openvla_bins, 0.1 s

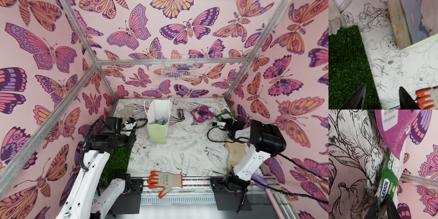R 495 89 909, -1 -40 92, 2 -92 -40, 12. L -193 169 624, 17 21 96, 94 25 -22, 49. Camera 797, -1 -63 -77

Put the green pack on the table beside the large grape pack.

128 130 131 126 128 130 22 128 128 128 128 128 128 135
